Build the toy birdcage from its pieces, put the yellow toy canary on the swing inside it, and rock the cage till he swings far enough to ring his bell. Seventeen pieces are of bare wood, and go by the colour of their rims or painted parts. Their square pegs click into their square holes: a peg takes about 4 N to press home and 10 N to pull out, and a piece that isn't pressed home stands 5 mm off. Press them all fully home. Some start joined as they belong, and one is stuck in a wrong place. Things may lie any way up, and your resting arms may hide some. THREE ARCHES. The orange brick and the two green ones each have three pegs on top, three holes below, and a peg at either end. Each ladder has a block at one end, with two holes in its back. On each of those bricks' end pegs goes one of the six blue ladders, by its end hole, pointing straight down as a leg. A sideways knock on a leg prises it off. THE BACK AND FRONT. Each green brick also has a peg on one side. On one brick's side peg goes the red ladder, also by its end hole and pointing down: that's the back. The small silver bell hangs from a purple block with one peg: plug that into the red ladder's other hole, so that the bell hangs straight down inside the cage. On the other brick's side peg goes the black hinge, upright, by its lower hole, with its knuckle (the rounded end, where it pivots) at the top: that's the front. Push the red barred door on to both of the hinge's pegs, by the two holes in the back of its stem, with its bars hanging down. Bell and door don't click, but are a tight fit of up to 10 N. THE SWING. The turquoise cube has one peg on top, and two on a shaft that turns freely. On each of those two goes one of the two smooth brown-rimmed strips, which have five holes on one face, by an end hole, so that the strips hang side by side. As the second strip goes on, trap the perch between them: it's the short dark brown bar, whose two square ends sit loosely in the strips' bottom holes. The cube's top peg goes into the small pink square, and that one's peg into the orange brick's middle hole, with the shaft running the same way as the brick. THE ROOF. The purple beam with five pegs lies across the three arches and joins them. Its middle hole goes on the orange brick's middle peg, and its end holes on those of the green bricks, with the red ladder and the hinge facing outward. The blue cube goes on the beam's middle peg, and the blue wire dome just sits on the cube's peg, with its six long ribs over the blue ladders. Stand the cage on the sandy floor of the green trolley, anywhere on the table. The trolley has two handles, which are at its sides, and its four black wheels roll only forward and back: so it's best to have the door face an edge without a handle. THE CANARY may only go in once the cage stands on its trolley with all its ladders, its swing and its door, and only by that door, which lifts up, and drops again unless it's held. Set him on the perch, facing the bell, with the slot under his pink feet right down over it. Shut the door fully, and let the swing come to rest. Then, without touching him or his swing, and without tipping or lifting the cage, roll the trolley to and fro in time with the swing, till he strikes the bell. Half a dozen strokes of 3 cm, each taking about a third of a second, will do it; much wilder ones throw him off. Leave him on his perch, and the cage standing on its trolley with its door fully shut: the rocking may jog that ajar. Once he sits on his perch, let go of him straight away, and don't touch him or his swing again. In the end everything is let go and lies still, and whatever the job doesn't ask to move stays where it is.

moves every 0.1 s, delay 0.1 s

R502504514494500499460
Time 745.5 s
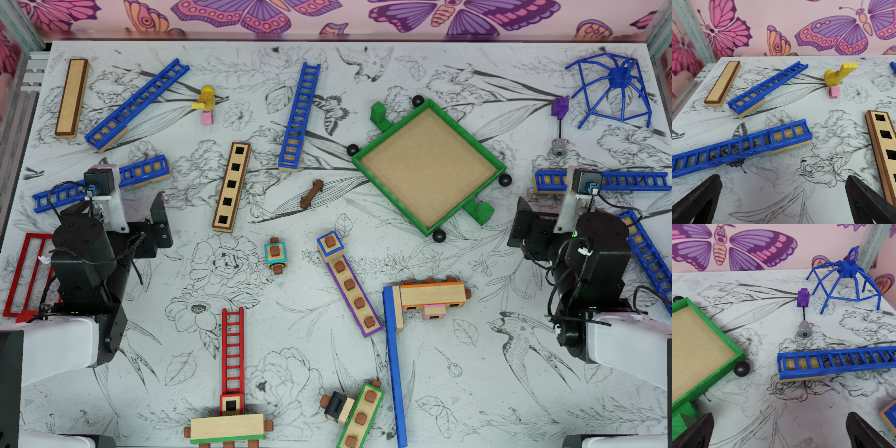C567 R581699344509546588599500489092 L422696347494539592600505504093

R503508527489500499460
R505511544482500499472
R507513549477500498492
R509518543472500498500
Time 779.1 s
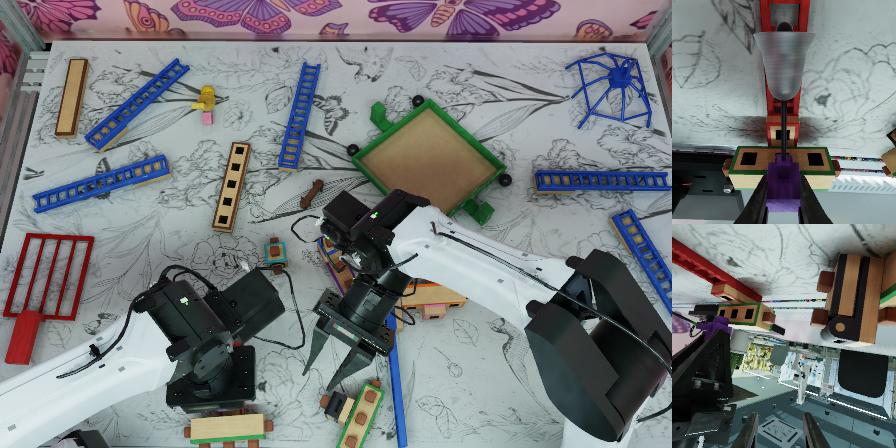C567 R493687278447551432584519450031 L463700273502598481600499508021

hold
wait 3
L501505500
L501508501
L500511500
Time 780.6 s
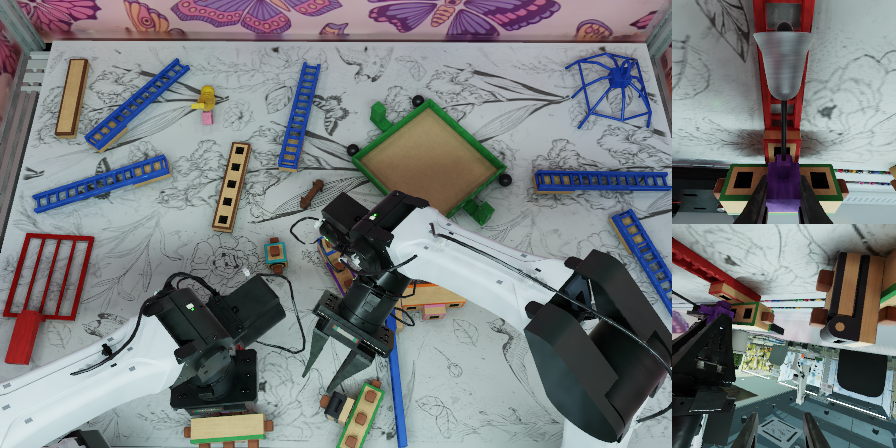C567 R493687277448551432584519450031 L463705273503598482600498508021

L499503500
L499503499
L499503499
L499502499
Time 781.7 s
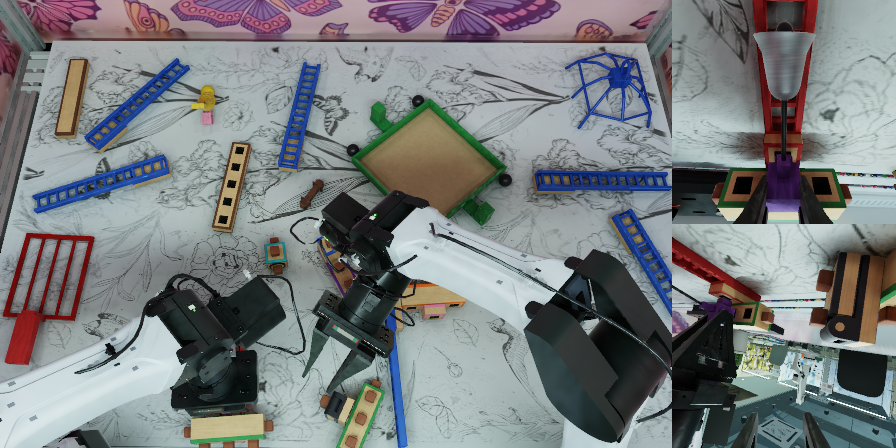C567 R493687277448551432584519450031 L463707273503598481600499508021

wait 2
L499502501
L499503501
L499503501
hold
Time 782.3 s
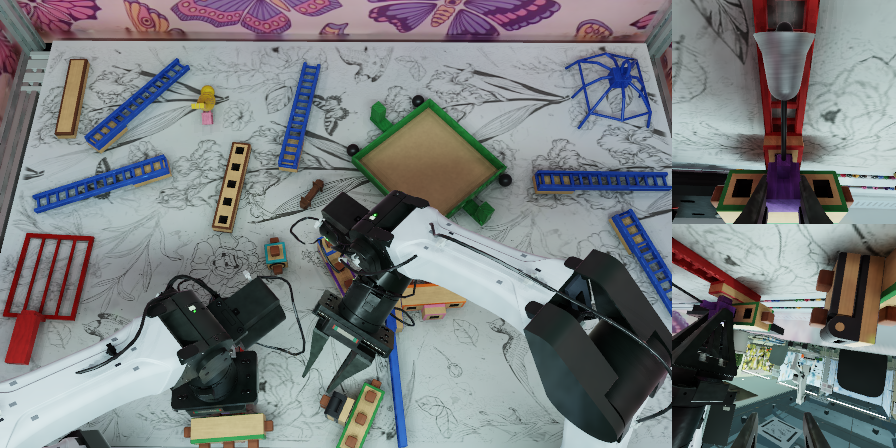C567 R493687277448551432584519450031 L463707273503598481600499508021

hold
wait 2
L499503501
L499506501
L497511502501500502490
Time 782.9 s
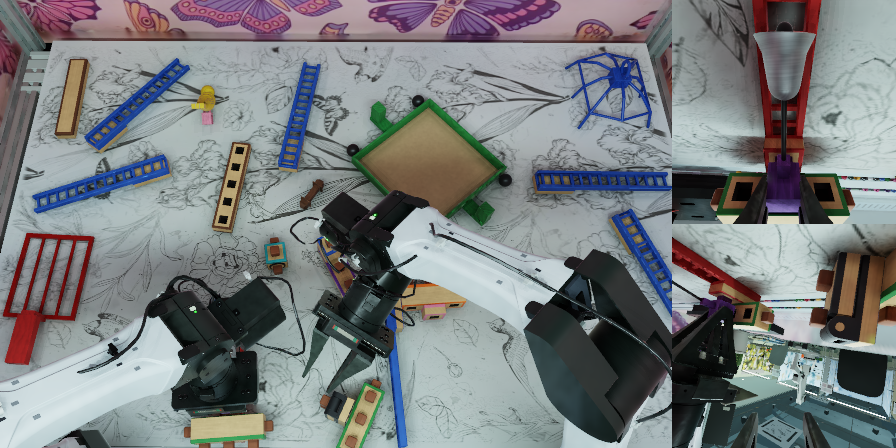C567 R493687277448551432584519450031 L463708273503598482600499508021

L496514504503501503490
L494516505503501504490
L492516507504501505490
L492513506504500505490
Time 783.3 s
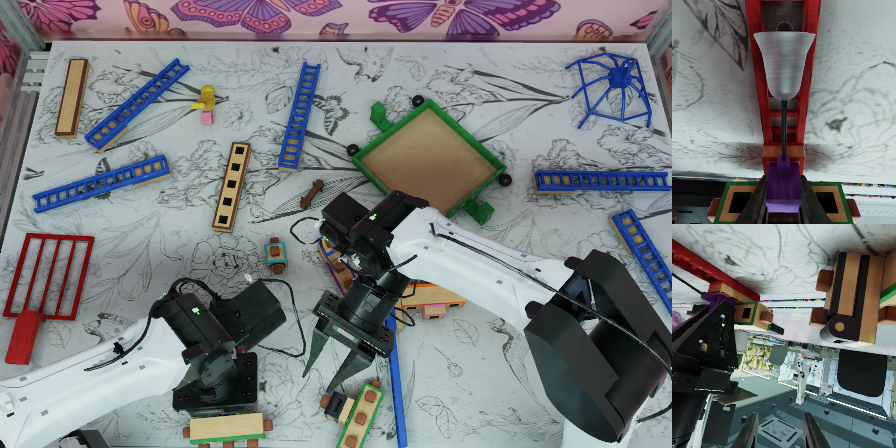C567 R493687277448551432584519450031 L462710273502598482600499507021

L492513505504501504490
L492513505504501504490
L492513506504500505490
L497506502501500502490
L501499498499500499490
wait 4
L501500500500500499525
L501500500500500499525
L501500500500500499521
hold
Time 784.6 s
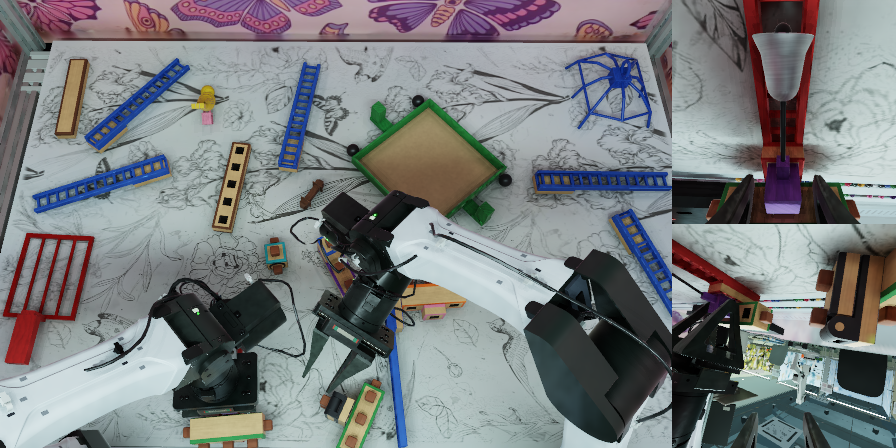C567 R493687277448551432584519450031 L462710273502598482600499507044

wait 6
L500494501
L500488502
L498480509502495499500
L498472517505490497500
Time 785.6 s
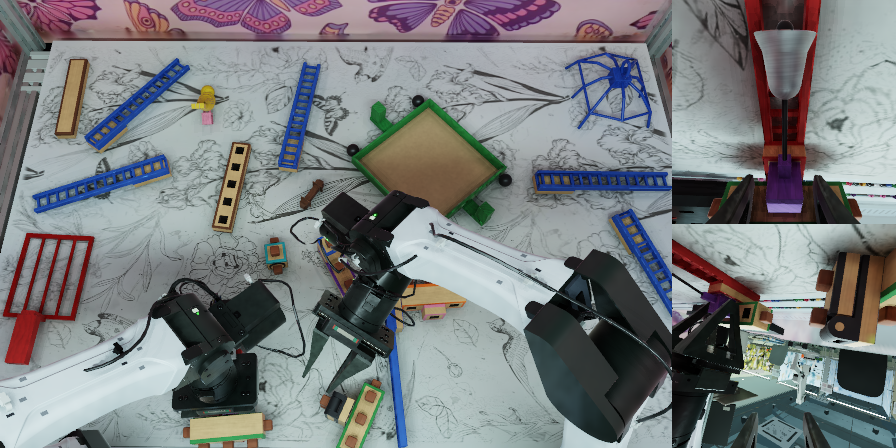C567 R493687277448551432584519450031 L462709273502598482600499507045

L497471536512483494510
L496473549516479492510
L499480563519486493505
L505484574521494495500
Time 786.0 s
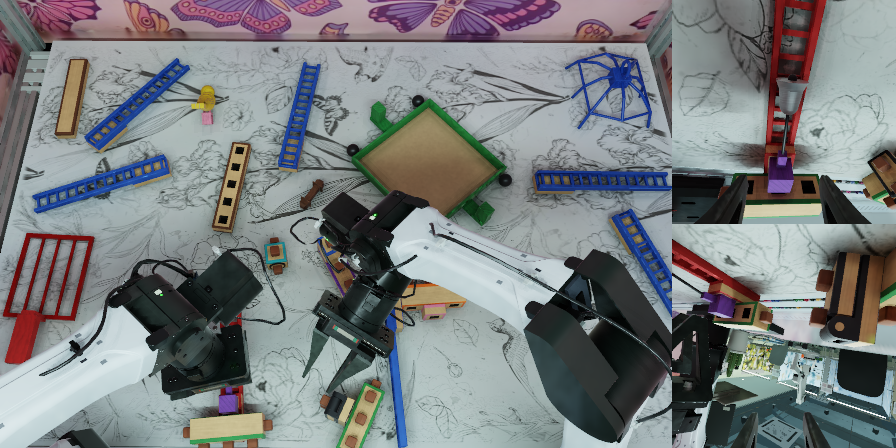C567 R493687277448551432584519450031 L461702283511599492597491522054

L510487581523503497500
L511490585524509499500
L507492586525512501500
L505492588525514502500
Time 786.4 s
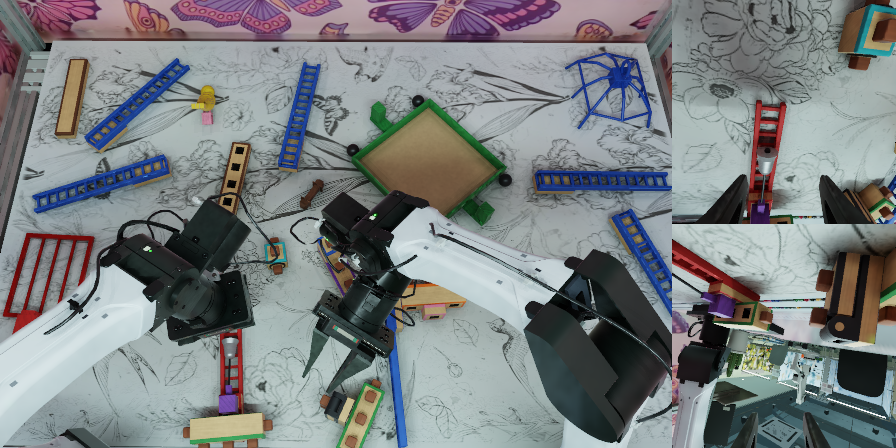C567 R493687277448551432584519450031 L462700303514599508596484521054

L501493589526515504500
L499493590526516506500
L494493590526516508500
L491493590525515510500
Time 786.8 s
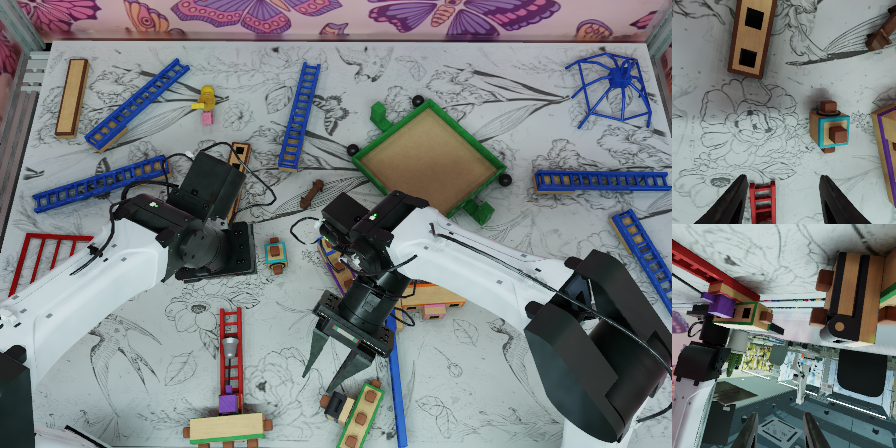C567 R493687277448551432584519450031 L462702326514596524599484505054

L487493588525514511500
L484494587524513512500
L488502573520510510500
L493510562516507507500
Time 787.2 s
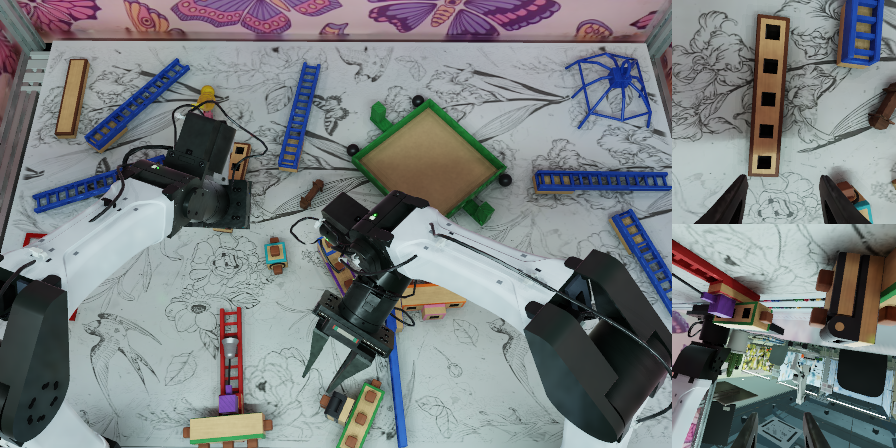C567 R493687277448551432584519450031 L458704348510592539599493491054

L498506542512505504500
L501499530510503502500
L501489524510501501500
L501487521509500500500
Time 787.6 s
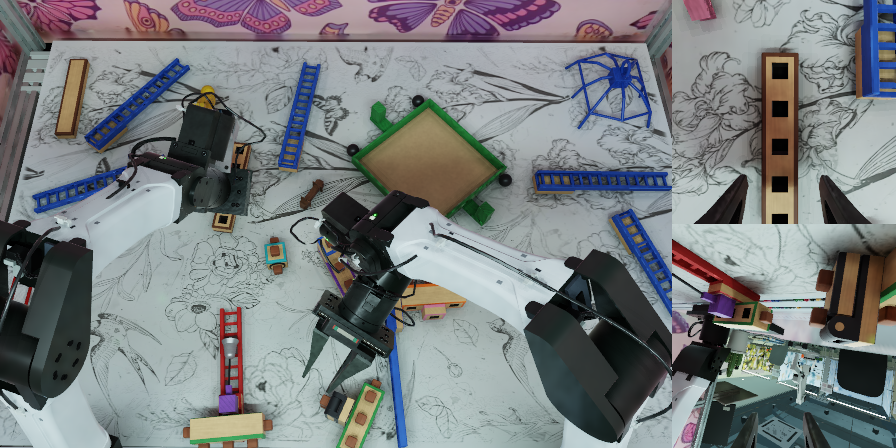C567 R493687277448551432584519450031 L457709356508590543599498484054

L501489519508499500500
L501489518507499500500
L501491516506499500500
L500495511504499500500
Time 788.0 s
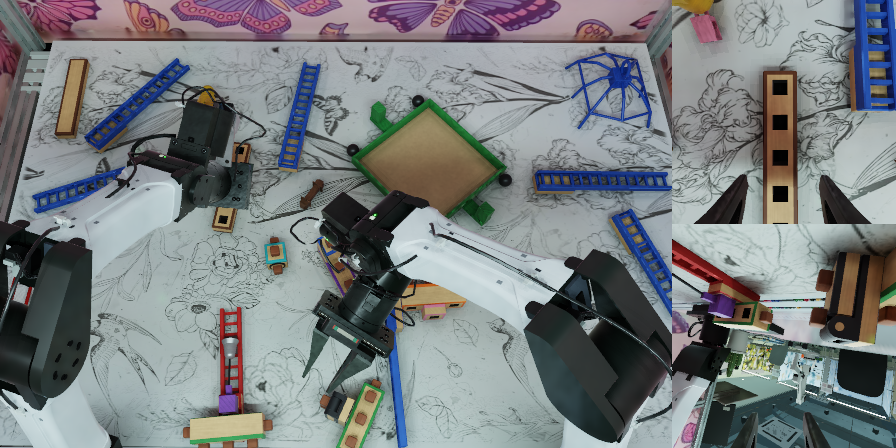C567 R493687277448551432584519450031 L457707359508588547599499484054

L499500504
L499504500
L499503498
L500502498
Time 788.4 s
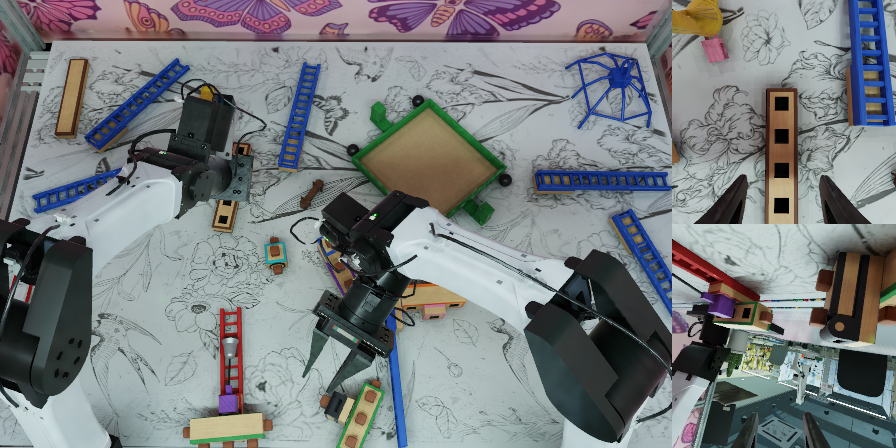C567 R493687277448551432584519450031 L458706361508586550599500485054

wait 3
L500508503
L500514507
L501518510
L501515511
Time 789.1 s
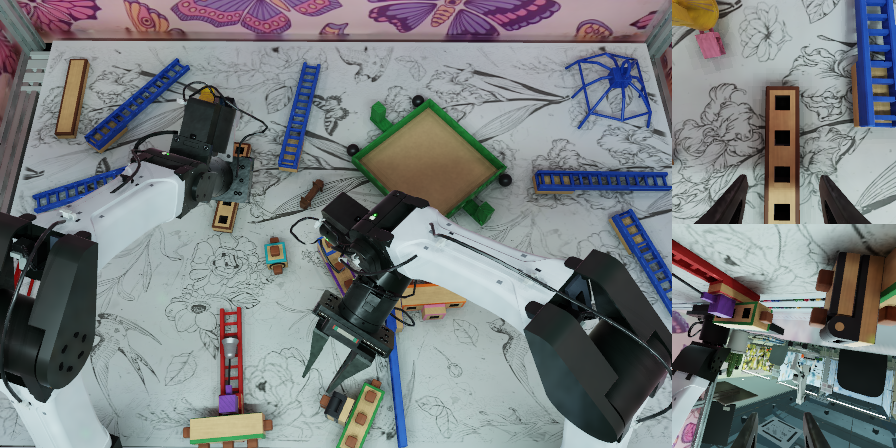C567 R493687277448551432584519450031 L457709361507587548599500485054

L502508511
L503502511503500498500
L503501510503500498500
L503503509
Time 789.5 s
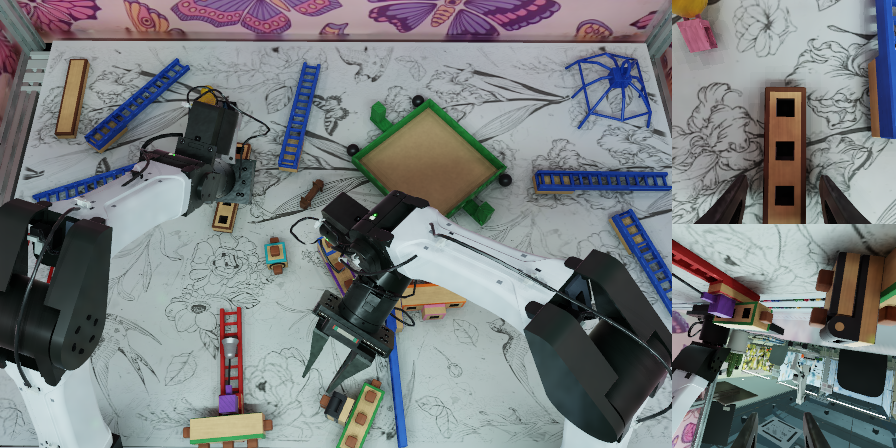C567 R493687277448551432584519450031 L457714363507587548599500486054

L503505509
L503506509
L503504508
L503501505
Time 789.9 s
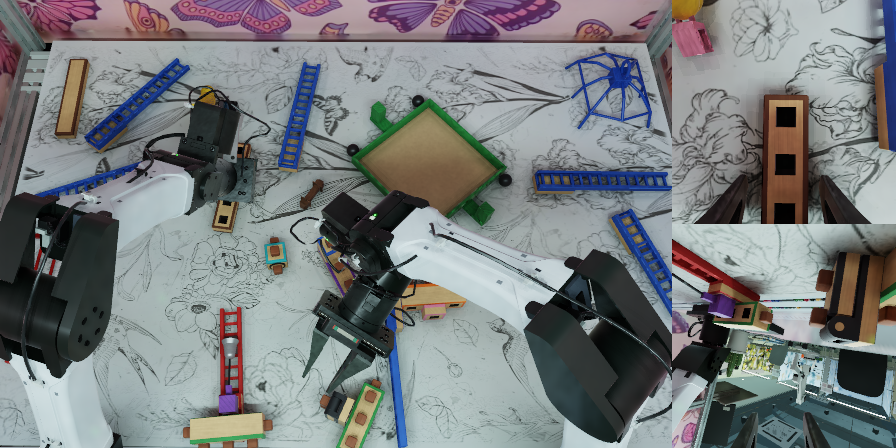C567 R493687277448551432584519450031 L457716365507587549599500486054

L503498504
L503497504
L503498503
L503498503
